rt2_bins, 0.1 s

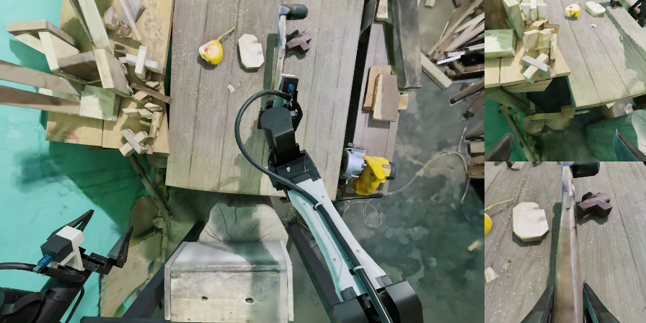R 637 -99 -57, 81 -2 -58, -7 -99 -7, 26. L 336 286 66, 74 -28 -62, -35 -94 0, 92. Camera 492 -31 500, -5 4 -100, 0 -100 -4

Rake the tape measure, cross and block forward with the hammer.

0 128 128 128 128 128 128 255 128 128 128 128 128 128 0
